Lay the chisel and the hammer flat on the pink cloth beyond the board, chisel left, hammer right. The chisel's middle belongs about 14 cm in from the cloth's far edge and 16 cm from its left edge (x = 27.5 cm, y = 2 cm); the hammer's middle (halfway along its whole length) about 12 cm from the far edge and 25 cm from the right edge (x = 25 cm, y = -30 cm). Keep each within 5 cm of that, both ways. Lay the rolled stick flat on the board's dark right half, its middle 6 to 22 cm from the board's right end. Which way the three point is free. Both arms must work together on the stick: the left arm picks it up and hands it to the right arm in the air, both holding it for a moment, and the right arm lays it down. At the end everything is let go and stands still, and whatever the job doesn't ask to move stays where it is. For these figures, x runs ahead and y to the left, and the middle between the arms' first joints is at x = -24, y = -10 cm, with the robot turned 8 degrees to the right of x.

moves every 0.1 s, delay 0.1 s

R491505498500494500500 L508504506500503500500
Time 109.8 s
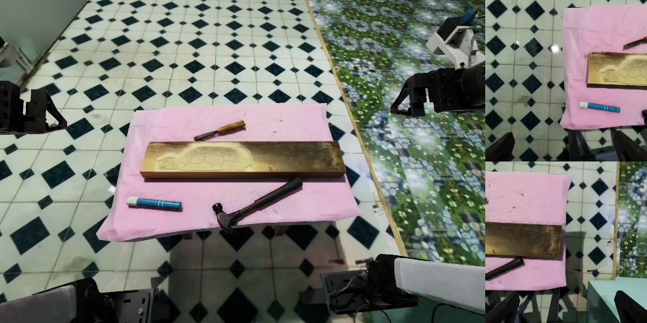C556 R586571328499587549600497507094 L415574312497589545600499508095

R483511495500488501500 L515509512501506500500
R469519491501478501500 L528516522501512499500
R457521489502470502500 L537522530502515499500
R449522488504464503500 L546525540503519499500
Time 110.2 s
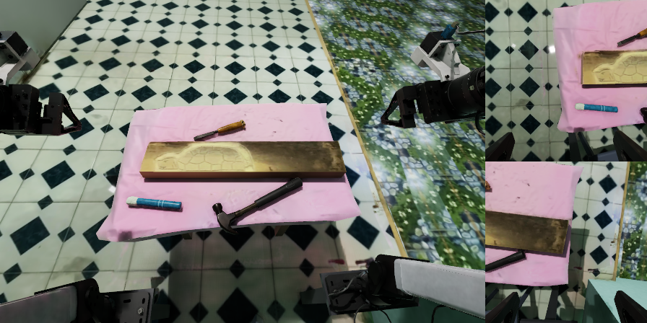C556 R580578325492589545598497522094 L422579317502589545600499497095

R446522490505461504500 L551528546504520498500
R445524490504460505491 L553528549505521498491
R443524490505459505491 L554527550506522497491
R443524489505459505490 L556526550506523497490
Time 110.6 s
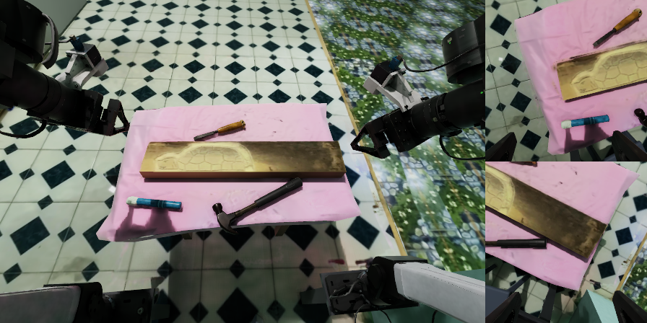C556 R563590319471589536579501561085 L440591332515589543596498471085

R443523488505459506494 L557526551507524497494
R443522488505459506491 L558526550507525497491
R443523487504459506494 L559524550507525496494
R443526487503459506492 L560520551508526496492
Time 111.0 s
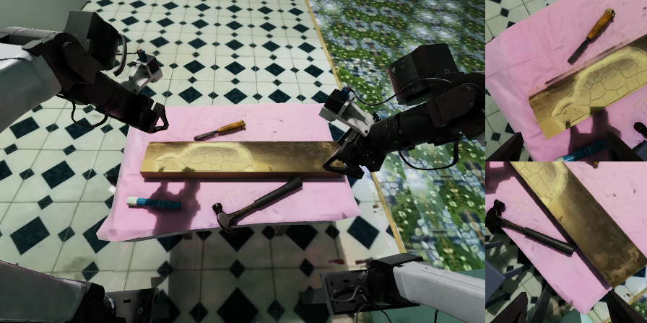C556 R549598315458587525553501585076 L455603344525589538587497451076

R444528486502460506494 L561517552509526495494
R445527486502460507491 L561517550508527495491
R445526485502460507494 L561519548507527496494
R445528485502459507491 L558519543506526496491
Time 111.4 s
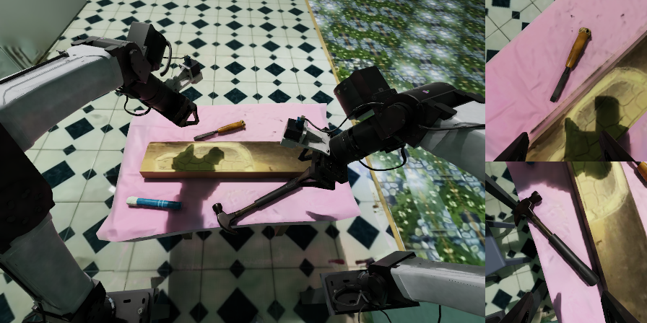C556 R533608311450587506515502599065 L472612360536587535572498431065

R446529483501459507494 L555521537505525496494
R451530483501461507494 L548522530504523496494
R455529484501463508500 L542523524503521497500
R464524488501467508500 L533526515501519498500
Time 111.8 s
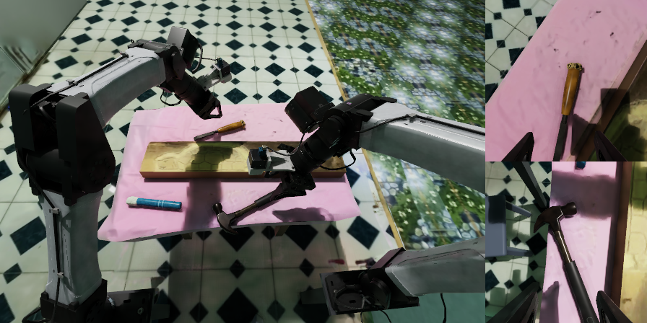C556 R518623306451586482472504596057 L487621375546583531554501416057

R469521491501471508500 L527527509500517498500
R479516495501479508500 L518526501499513498500
R486515495500486507500 L512525497498509498500
R492506495499492506500 L508515496498506498500
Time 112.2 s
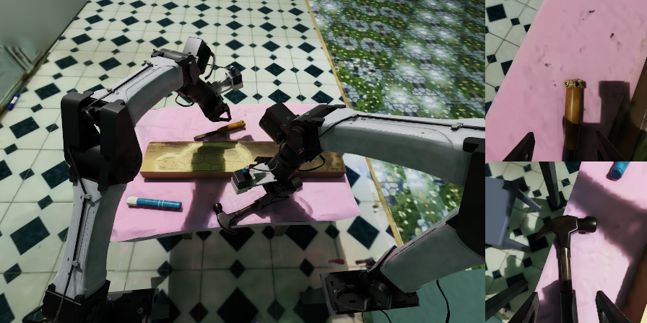C556 R513629306452584476455500589057 L491628377548583526545502411057

R494502493498495504500 L507510496499504498500
R497501491496496503500 L506509496498503498500
R498501490495497502500 L506509496498503498500
R499501489495497501500 L506506496498503498500
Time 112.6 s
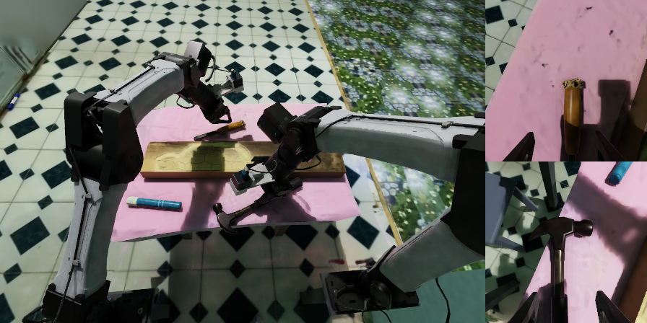C556 R512630307451584477453496588057 L492629378549583526544502410057

R499501489495498501500 L506506496498503498500
R499501489494498501500 L506507496497502498500
R499501489494498501500 L506507496497502498500
R499501489494498501500 L506506496497502498500
R499501489494498501500 L505507496497502498500
R499501489494498501500 L505506496497502498500
R499501490494498501500 L505506496498502498500
R499501489494498501500 L505506496498502499500
R499501489494498501500 L505506496497502499500
R499501490494499501500 L505506496497502499500
R499501489494499501500 L505506496497502499500
R499501490494499501500 L505505496498502498500
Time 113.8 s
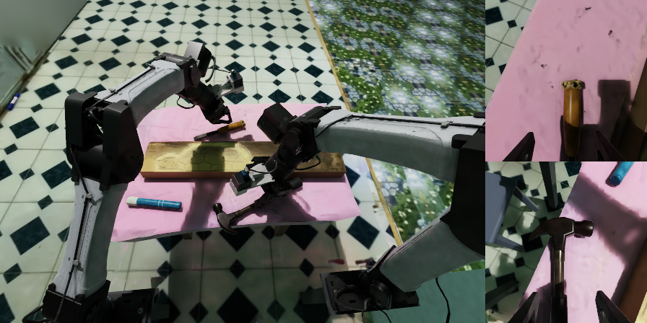C556 R512630307451584477452496588057 L492630377549583526543502410057

R499501489494498501500 L505504496498502498500
R499501489494498501500 L505504496498502498500
R499501489494499501500 L505504496498502498500
R499501489494499501500 L505504496498502498500
R499501489494499501500 L505504496498502498500
R499501489494498501500 L505504496498502499500
R500501489494498501500 L505504495498502499500
R500501490495499500500 L504504496498502499500
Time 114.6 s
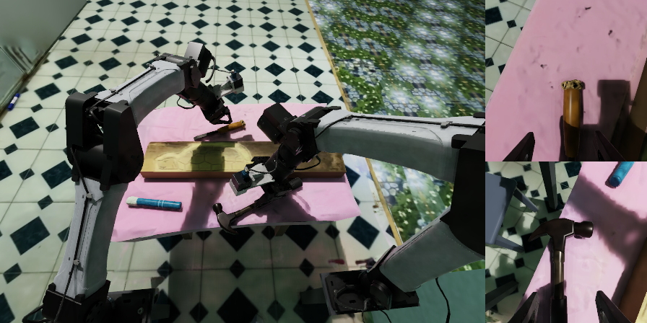C556 R511630307450583476452496588057 L492630378550583526543502410057

R500501490495499500500 L505504496498502499500
R501501491495499500500 L504504496498501499500
R501501491495499500500 L504504496498501499500
R501501491495499500500 L504504496498501499500
R501511488494499500500 L507513493497502498500
R501520484493499500500 L510522490497503498500
R501529485492499500500 L510533491496503498500
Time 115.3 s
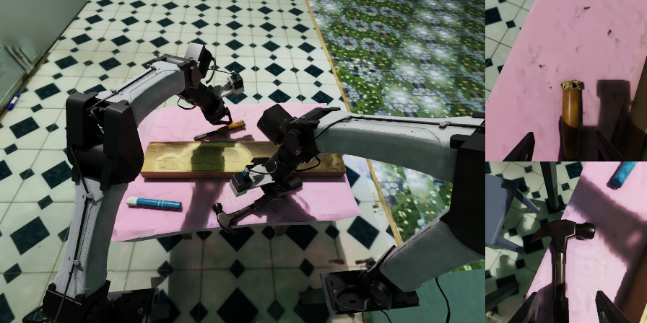C556 R512632305450583474452498588057 L493633376550583524542500409057

R500532489493498500500 L508535494497503498500
R498528494495499502500 L506530500500502497500
R497523496497499502500 L504530500
R497515497498499503500 L503523501
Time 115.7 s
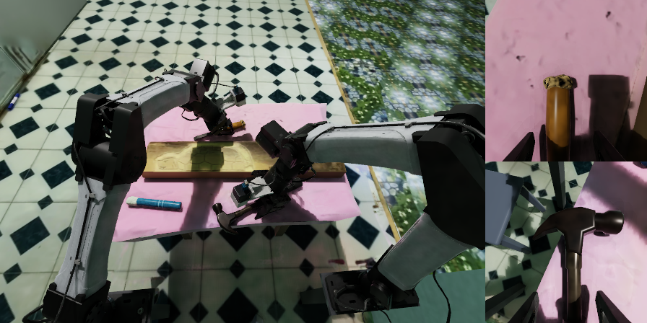C556 R513643303452583470451503587057 L494643374552583521541498409057

R496510498498499503500 L503516503
R497506497498499502500 L502513501
R499503496497499501500 L501513498
R500503494497499501500 L500513497497501500500
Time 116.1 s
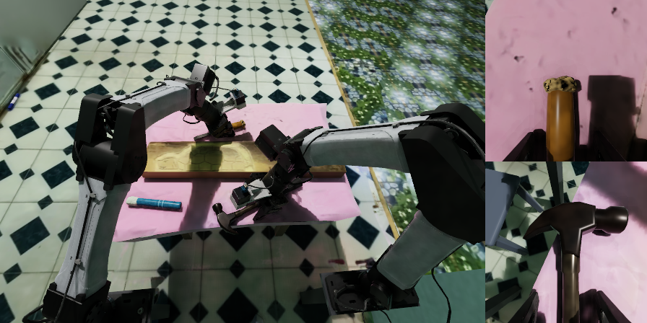C556 R512644304450582471451501587057 L495643376553581523540500409057

R501503494497499500500 L500513496497501501500
R501503494496499500460 L500513495496501501460
R502503493496499500460 L499513495496501501460
R502503493496499499462 L499513495496501501462
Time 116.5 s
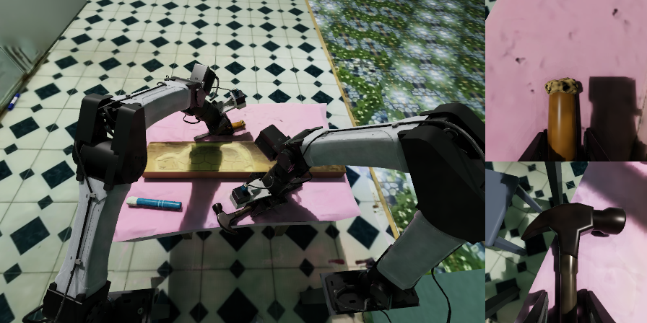C556 R511644304450582471451500587022 L495643376553581524540500408024

R503503493496499499478 L499512494496501501476
R503503493496499499479 L499513494496501501477
R503503493496499499479 L499513494496501501477
R496484497498499503490 L501492498499501500490
R490466501499499507490 L503472502501501498490
R492453501499499507490 L499460502
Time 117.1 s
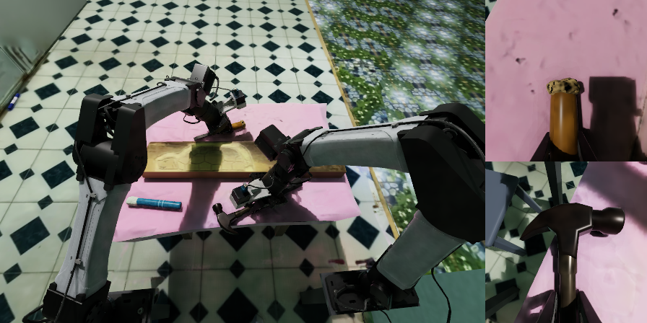C556 R512644304450582471451502587022 L495643376553582523540500408024

R493441503500500508490 L496449503
R495435504502500509490 L494447501
R497435502502499509490 L493447498502500498490
R499442500500499508490 L492448497
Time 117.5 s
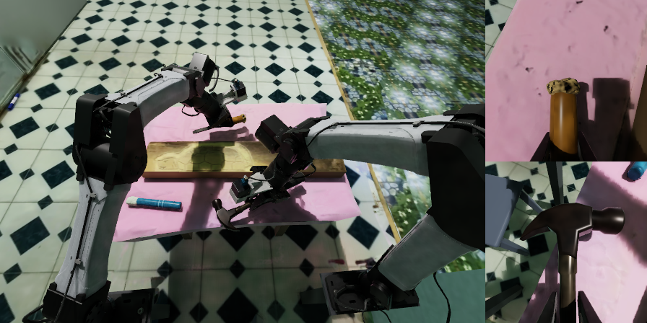C556 R511633305450582471451500587022 L495635376553582522539499408024

R500449498499500507490 L492446498503500498490
R498459497499500507490 L494450500504500497490
R496465497500499508490 L497455501505500497490
R494470499500499508490 L498464500504501497490
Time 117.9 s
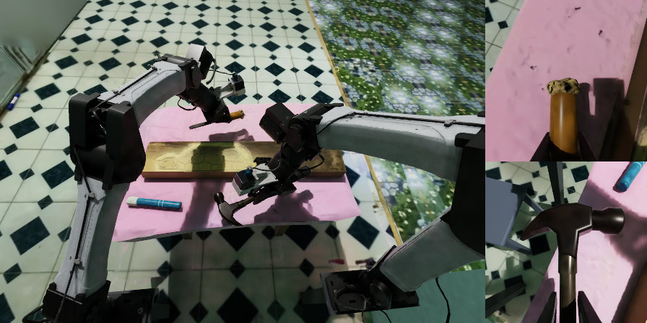C556 R513627304451582470451502587022 L493630375552582521540498408024

R493471501501499509490 L499467500504501497490
R492471502502500509490 L499467502505501497490
R491472503502500509490 L499469503505500497490
R491472502502500509490 L499469503505500497490
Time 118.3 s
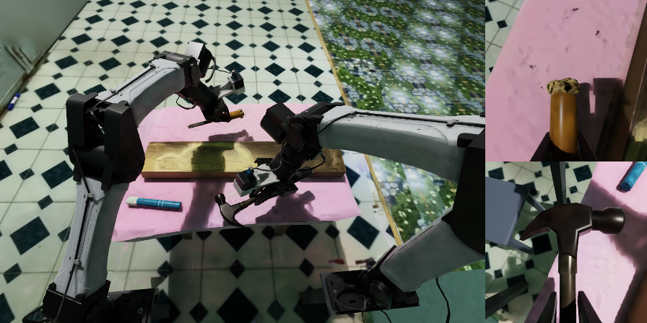C556 R514627304451582469450503587022 L493629375552583520540497408024

R491472502502500509490 L499469503505500497490
R491472502502500509490 L499469504506500497490
R491472502502500509490 L500469504506500496490
R491472502502500509490 L500469504506500496490
R491474502501500509490 L500469504506500497490
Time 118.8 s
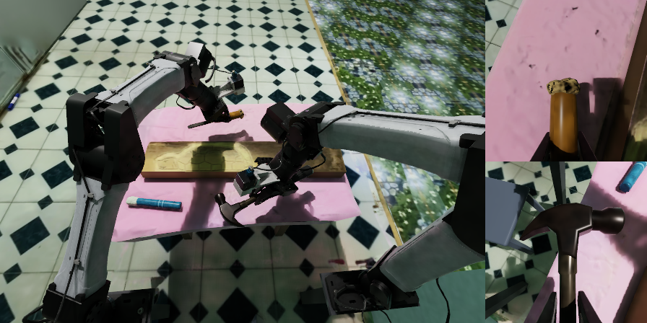C556 R513625304450581470450501587022 L493629375552583520540497408024

R493481501500500507490 L500469504506500497490
R496491499499500504490 L500469504506500496490
R498498498 L500469504506500497490
R498499499 L500469504506500497490
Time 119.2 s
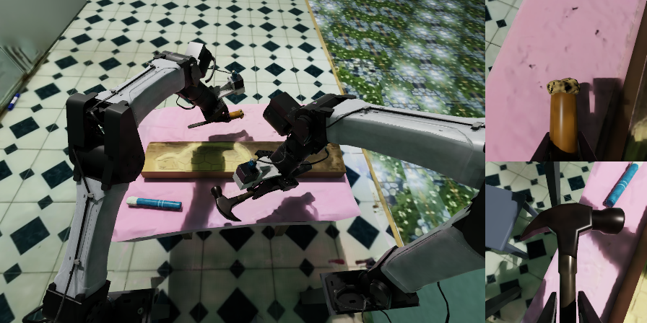C556 R512621305446579471451498587022 L493629375552583520540497408024

R498499499 L500469504506500496490
R498499499 L500469504506500496490
R498499499 L500469504506500497490
R498499499 L500469504506500497490
R498499499 L500469504506500496490
R498499499 L500469504506500496490
L500469504506500497490
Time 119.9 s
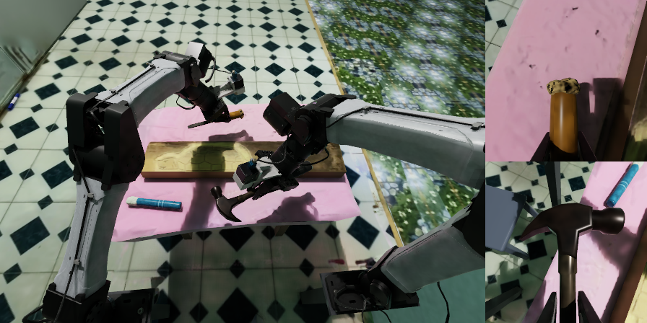C556 R512620304446579471450498587022 L493629375552583520540497408024

L500469504506500497490
L500469504506500497490
L500469504506500497490
R501504514499504499490 L491472501504500497490
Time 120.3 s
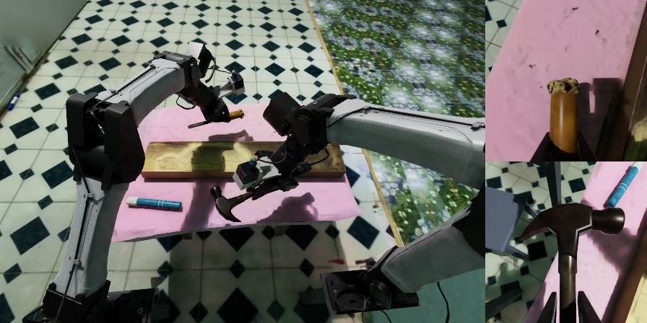C556 R511620304445578471450498587022 L493629375552583520540497408024

R503508527498508497490 L483476498503501498490
R504508551499515497490 L472479497502501498490
R505509568500520497490 L463487495
R507509578500523496490 L456492494499502500490
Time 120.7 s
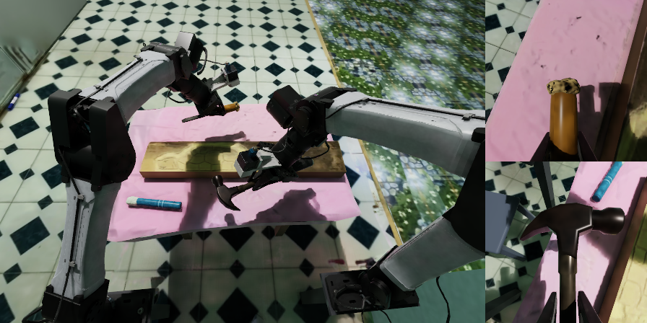C556 R512620318442578478463499593022 L484622376553581524541501409024

R508508584501525496490 L451493493
R508508586501526495490 L451489492500503500490
R510509587501527494490 L452485491501504500490
R512510586500527493490 L458490490501505499490
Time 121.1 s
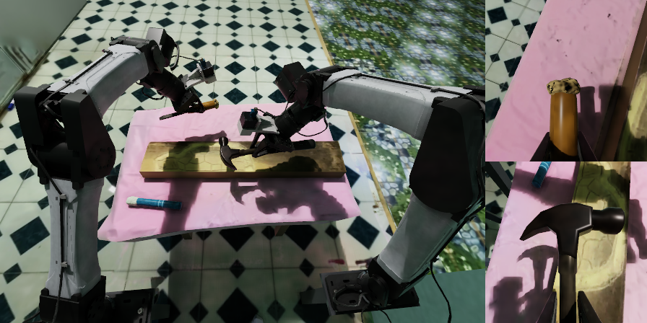C556 R513619341438578491484499599022 L469620376552582525541501409024

R514511586499528492490 L463498488500505499490
R515511586499529492490 L471510490500505499490
R516511585499529492490 L478519493500504499490
R515518579500528493490 L487531495499504499490
